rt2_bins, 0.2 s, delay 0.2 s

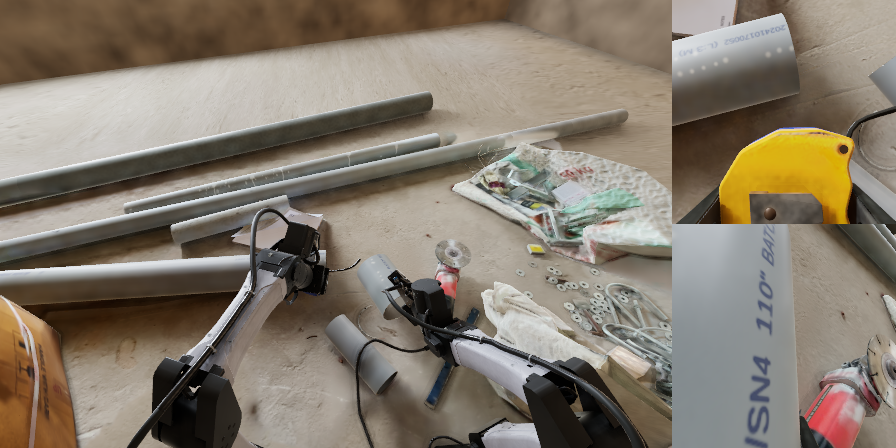R 372 -175 119, 83 -3 -55, 34 -76 56, 11. L 380 108 201, 47 -14 -87, -27 -96 1, 70. Camera -65 41 861, 70 -1 -72, -6 -100 -4

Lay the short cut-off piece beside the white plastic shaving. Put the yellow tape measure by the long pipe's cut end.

0 126 126 128 128 129 119 255 136 117 126 129 128 132 175
